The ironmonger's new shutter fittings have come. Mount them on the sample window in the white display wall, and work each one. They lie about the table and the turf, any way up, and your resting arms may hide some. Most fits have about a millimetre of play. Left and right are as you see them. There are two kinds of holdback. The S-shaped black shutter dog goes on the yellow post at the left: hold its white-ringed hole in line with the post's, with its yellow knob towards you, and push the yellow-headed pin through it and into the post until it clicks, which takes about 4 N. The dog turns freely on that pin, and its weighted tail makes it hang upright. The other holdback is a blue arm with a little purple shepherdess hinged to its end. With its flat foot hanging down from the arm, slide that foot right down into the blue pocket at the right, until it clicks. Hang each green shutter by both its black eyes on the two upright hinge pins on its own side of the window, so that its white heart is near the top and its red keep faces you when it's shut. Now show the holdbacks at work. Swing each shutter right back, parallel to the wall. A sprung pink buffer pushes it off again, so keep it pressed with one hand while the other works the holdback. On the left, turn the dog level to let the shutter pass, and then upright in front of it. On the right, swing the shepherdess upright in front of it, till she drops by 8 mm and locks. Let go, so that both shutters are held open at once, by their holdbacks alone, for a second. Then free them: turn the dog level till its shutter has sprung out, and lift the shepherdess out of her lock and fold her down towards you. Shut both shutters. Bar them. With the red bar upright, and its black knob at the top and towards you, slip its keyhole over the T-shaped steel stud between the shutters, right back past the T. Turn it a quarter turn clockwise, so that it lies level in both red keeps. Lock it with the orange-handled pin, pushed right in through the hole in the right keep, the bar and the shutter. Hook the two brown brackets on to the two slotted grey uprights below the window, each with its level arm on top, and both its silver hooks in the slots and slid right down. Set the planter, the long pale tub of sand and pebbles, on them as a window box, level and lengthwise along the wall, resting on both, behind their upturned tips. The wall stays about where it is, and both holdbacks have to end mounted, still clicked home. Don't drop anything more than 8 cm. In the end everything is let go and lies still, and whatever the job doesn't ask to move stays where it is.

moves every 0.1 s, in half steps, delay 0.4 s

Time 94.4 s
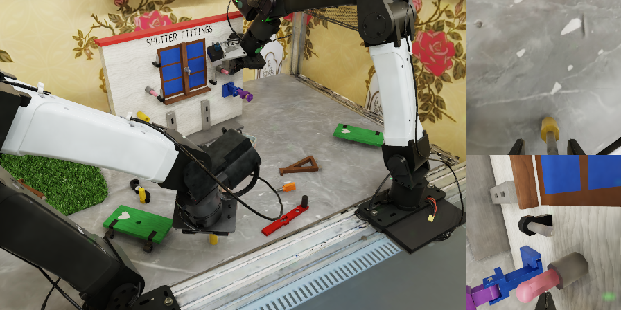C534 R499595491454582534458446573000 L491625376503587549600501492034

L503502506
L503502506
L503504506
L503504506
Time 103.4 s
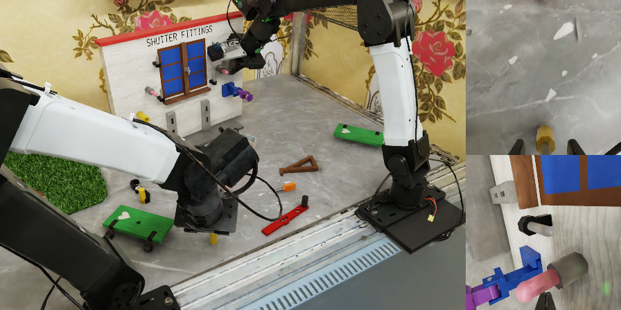C534 R499595491454582534458446573000 L491625377506587549599500488034

L484458480501494504500
L485472490501494504500
L486484497501494504500
L490484501503496503500
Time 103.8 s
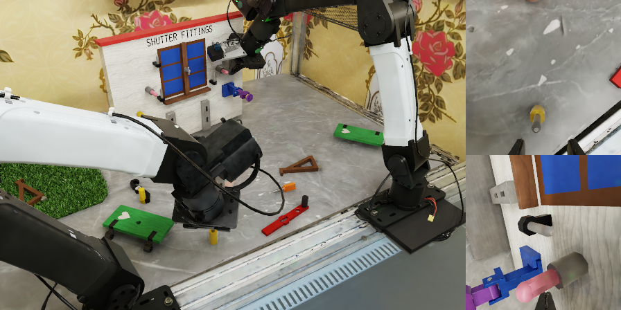C534 R499595491454582534458446573000 L493618373509587549599498485034

L494482503506496500500
L497480506506496500500
L498480504506496500500
L497482506506496500500
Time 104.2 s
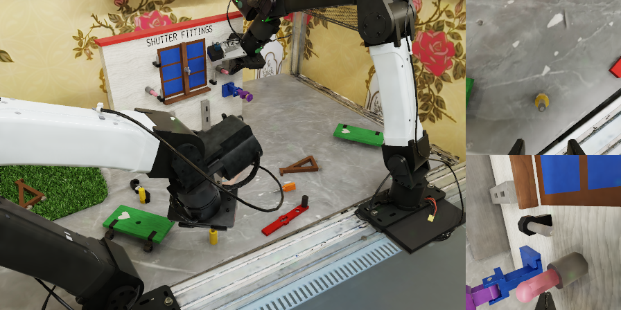C534 R499595491454582534458446573000 L491616370507588547599499486034

L498480507507496499500
L500480506507496499500
L500480506507496499500
L500480506507496499500
L500482506507496499500
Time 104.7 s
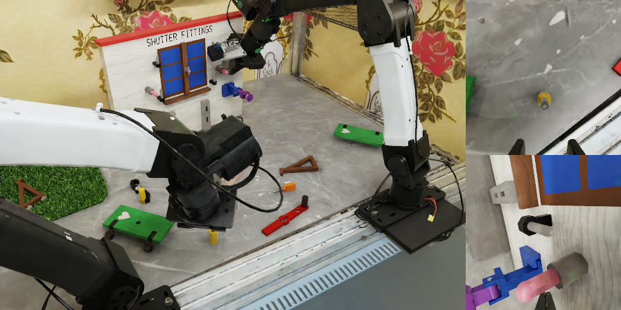C534 R499595491454582534458446573000 L491616370507588547599500486034

L500482506506494500500
L500484506503494500500
L500484506503494500500
L498488504
L498490504
L498490504
L498490504
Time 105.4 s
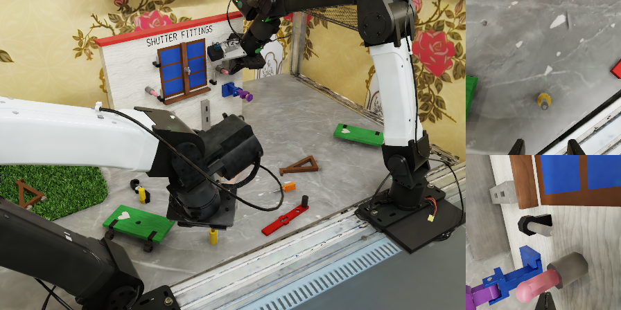C534 R499595491454582534458446573000 L491615370506587548599500487034

L498490504
L498490504
L500492503
L500494503
L500494503
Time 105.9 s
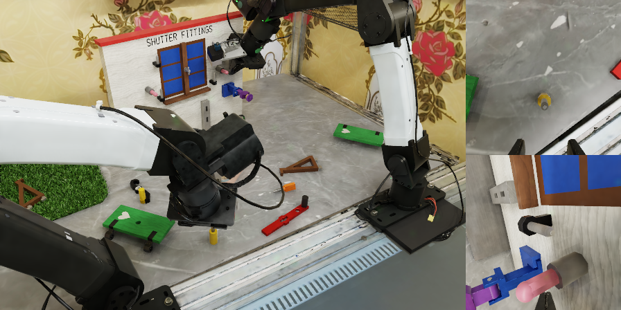C534 R499595491454582534458446573000 L491615370506588548599500488034

L500494503
L500494503
L500494503
L501494501
L500498500
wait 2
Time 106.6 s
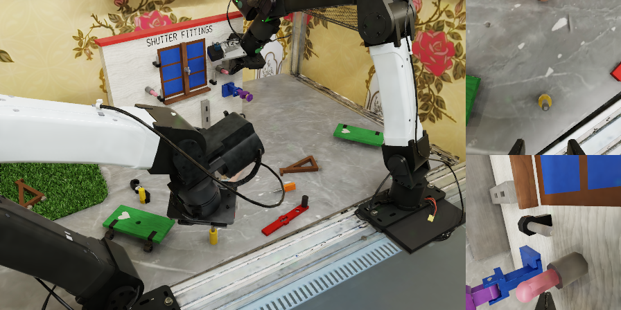C534 R499595491454582534458446573000 L491614371505587549599500489034

hold
L498518510
L500534520500498500500
L502536520
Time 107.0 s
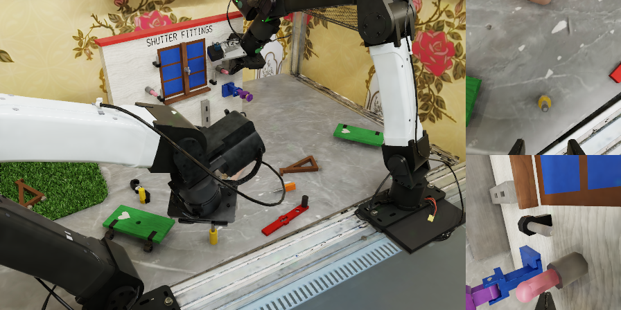C534 R499595491454582534458446573000 L491613371505587549599500489034

L501540518
L505536517
L505530514
L505530511
L507526510
L505528509
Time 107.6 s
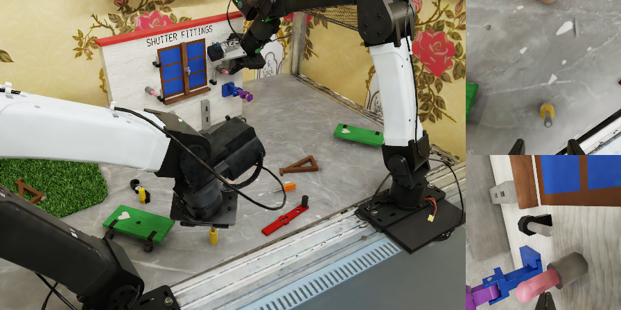C534 R499595491454582534458446573000 L491618374503587549600501491034

L504530507
L504528507
L504528507
L504524504
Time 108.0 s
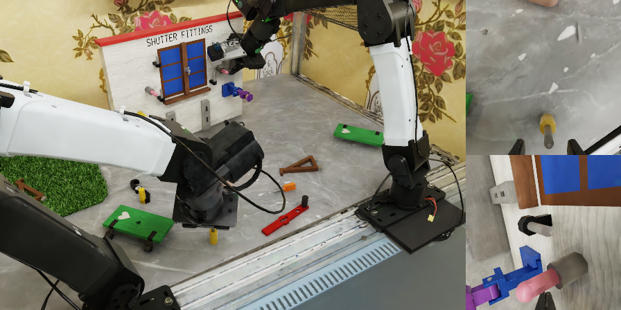C534 R499595491454582534458446573000 L491621376503586550600501492034

L506520500
L503516497
L502514496
L500514494
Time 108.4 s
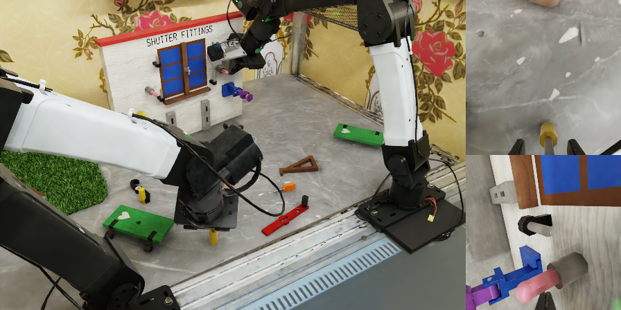C534 R499595491454582534458446573000 L491623378503586551600501492034

L500514494
L500514494
L500512494
L502510496
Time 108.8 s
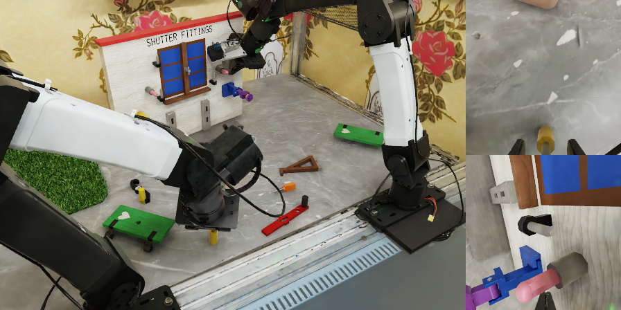C534 R499595491454582534458446573000 L492624378504586551600501491034

L499510496
L499510496
L499510496
L499510496
